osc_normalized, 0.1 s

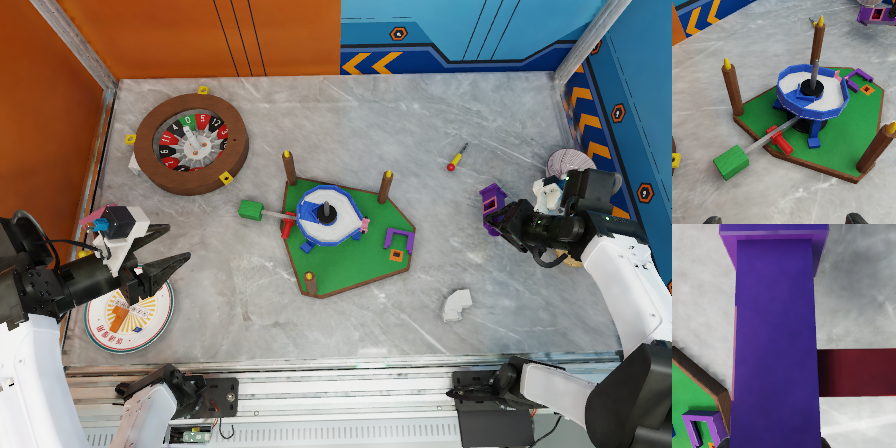R 304 -308 102, 41 35 -84, -45 -73 -52, 32. L 225 259 271, 54 -71 -45, -79 -61 2, 54. Camera 33 21 837, 36 -1 -93, -3 -100 0

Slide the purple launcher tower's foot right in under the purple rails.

[0.017, -0.004, 0.039, 0.150, 0.133, -0.159, 1.00, 0.000, 0.000, 0.000, 0.000, 0.000, 0.000, -0.16]
